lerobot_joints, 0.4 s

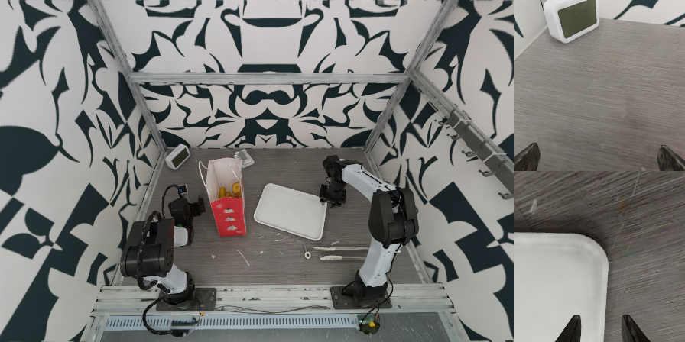R joints 9 109 82 -63 0 27, 344 -249 63, -1 0 -100, -31 -95 1, 35. L joints 6 90 19 47 -5 -3, 373 356 60, 89 17 -42, 19 -98 0, 92. Camera -131 69 882, 63 -1 -78, -1 -100 1
{"right_j1.pos": 8.9, "right_j2.pos": 108.5, "right_j3.pos": 81.7, "right_j4.pos": -63.3, "right_j5.pos": -0.5, "right_j6.pos": 27.0, "right_grip.pos": 38, "left_j1.pos": 5.6, "left_j2.pos": 90.1, "left_j3.pos": 19.0, "left_j4.pos": 46.6, "left_j5.pos": -4.6, "left_j6.pos": -2.6, "left_grip.pos": 100}

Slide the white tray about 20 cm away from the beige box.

{"right_j1.pos": 8.3, "right_j2.pos": 109.5, "right_j3.pos": 81.4, "right_j4.pos": -61.9, "right_j5.pos": -1.1, "right_j6.pos": 27.7, "right_grip.pos": 39, "left_j1.pos": 5.6, "left_j2.pos": 90.1, "left_j3.pos": 19.0, "left_j4.pos": 46.6, "left_j5.pos": -4.6, "left_j6.pos": -2.6, "left_grip.pos": 100}
